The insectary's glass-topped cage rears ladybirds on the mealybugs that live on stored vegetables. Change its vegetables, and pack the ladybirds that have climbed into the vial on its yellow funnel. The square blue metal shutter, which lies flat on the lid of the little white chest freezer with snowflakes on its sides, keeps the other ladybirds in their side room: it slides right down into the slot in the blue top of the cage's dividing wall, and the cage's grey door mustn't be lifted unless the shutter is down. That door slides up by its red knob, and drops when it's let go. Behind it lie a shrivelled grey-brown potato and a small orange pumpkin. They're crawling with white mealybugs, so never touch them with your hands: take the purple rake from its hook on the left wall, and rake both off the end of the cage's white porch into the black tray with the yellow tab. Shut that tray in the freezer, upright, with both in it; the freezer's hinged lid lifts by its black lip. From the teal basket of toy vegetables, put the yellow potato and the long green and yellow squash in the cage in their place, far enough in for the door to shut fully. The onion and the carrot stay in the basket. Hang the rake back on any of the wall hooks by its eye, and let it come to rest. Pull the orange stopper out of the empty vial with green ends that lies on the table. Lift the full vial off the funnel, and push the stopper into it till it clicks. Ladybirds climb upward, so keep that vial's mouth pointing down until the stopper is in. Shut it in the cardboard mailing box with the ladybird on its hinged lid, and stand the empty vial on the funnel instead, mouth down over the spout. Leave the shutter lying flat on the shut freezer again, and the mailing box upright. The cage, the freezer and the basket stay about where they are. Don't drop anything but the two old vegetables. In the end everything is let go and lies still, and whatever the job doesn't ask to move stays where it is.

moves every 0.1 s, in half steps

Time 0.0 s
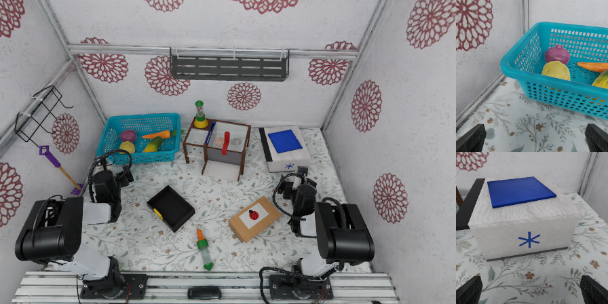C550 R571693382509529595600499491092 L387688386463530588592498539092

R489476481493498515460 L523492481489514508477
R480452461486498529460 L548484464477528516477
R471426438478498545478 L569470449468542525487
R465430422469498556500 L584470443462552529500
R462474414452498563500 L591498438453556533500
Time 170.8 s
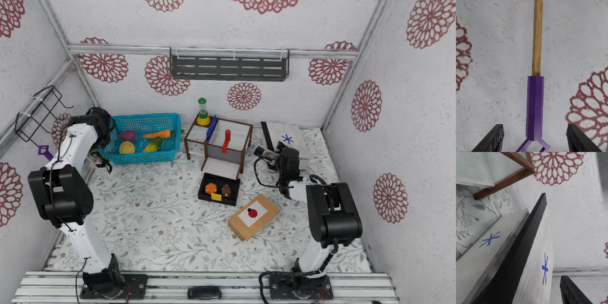C550 R556678410497530595541414529054 L358655376410543493510505401061

R573382507503526564500 L575508496530484474510
R572390501503524567500 L561512503542478463506
R572396498502524569500 L555516512549476458500
R579404493504524571500 L560524529554476455500
R580414492502522572500 L563534544554476452500
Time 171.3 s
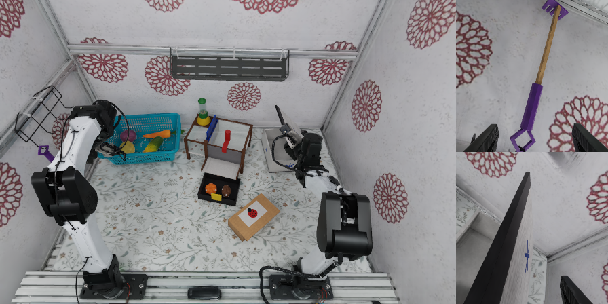C550 R573661412504528596576436516054 L368655378422563499525529408068

R585428492502522572500 L569538556553478450500
R583440493502522572500 L574540567554478448500
R585452492502522569500 L577548578550478445500
R581462494502520569500 L580552586550478443500
R574474497503516564500 L584552595549478441500
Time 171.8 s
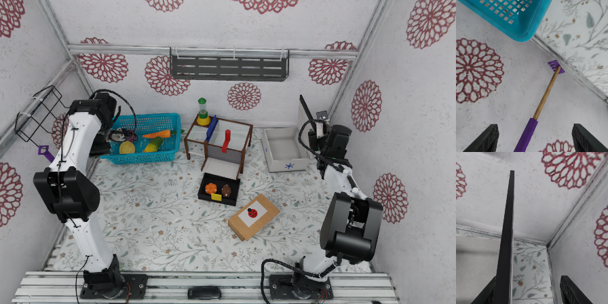C550 R593652411510529595596472499054 L379659387444582513547545424068

R566488503503514557500 L588550600551478440500
R554500504501510550500 L593548611549478438500
R547504504501508543500 L596548616547480435500
R536502502501506536500 L598546624546480433500
R526498502501504529500 L599546626544482430500
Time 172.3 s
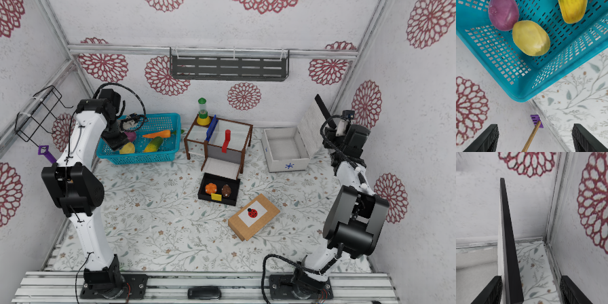C550 R607653412513530595599499486054 L393666403471591531572541444068

R501490477499498520500 L602546631542484428500
R484482453498496511500 L606544636541484427500
R465478422497492502500 L599544633536488430500
R449472396494488495500 L593544628533490435500
R407494406486470490486 L577540609527492444500
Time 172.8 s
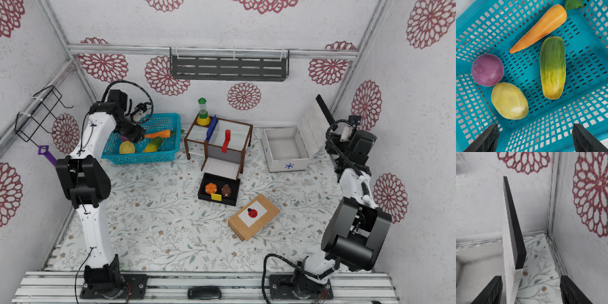C550 R606652403512531594599505486054 L405675421499590544588522457068

R372522426478454489486 L567536595523494452500
R350558440468444489492 L553524575518496463500
R335582443460438489500 L543516565516498471500
R333582437459438487500 L533506547513500481500
R337574432462436485500 L527502538512500486500
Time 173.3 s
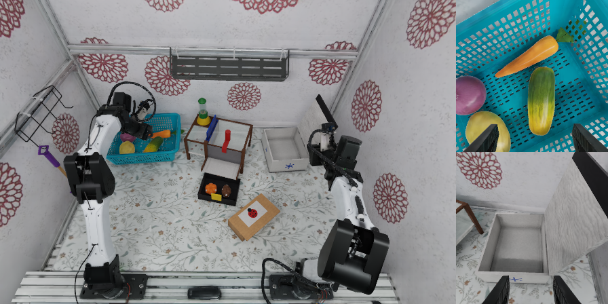C550 R583657393490543589599497513041 L411682430513586550592508463068

R338570426465436485500 L522502531510502490500
R341572424467436484500 L521502527509502491500
R344574421466436483500 L520506525507502493500
R349574421466436483500 L519506523507502493500
R354568422467436481500 L519506523507504493500
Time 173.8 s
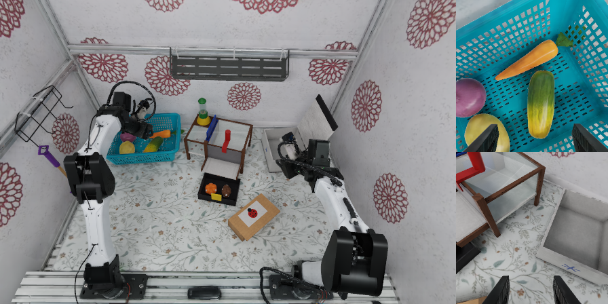C550 R554667384465560572587493549041 L412681431514585552593507464068

R358566424470436482500 L519506523507504493500
R359566426471436479500 L519506523505504494500
R363560428473436480500 L519506523507504495500
R367552430476436480500 L518506522507502495500
R372550429478438479500 L518510522505502494500
